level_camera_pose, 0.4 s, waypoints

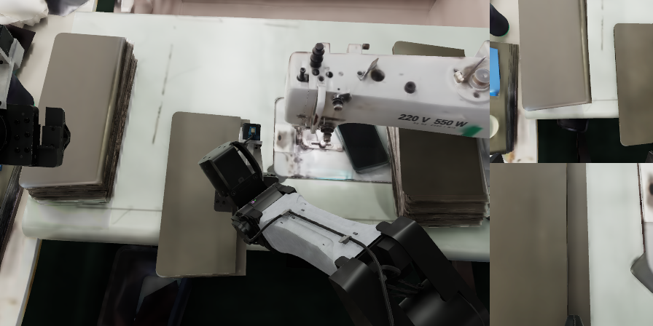R -4 786 326, -8 81 58, 99 12 -3, 0. L -273 511 276, 2 89 46, 100 1 -6, 95. Camera 822, 0 91 42, 100 0 0
R499696331492581558599512497000 L432628319502589546600501494095

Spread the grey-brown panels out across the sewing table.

R499702330493583556599510497000
